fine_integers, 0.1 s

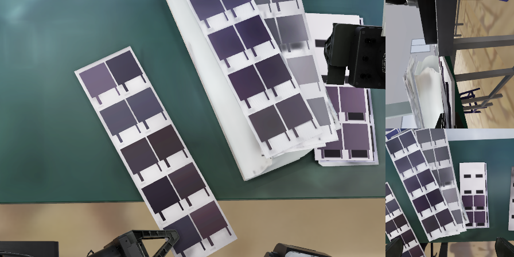R 270 -357 311, 46 -1 -89, -3 -100 0, 92. L 79 -155 5, 41 -90 -17, -5 16 -99, 9. Camera -11 -6 1021, 25 -18 -95, -4 -98 17
26967,-35717,31125,30481,-427,7482,9220,7871,-15534,513,-4521,21563,-18164,884

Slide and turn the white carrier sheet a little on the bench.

26970,-35714,31134,30480,-426,7488,9220,8350,-15421,1428,-4622,21422,-18228,0
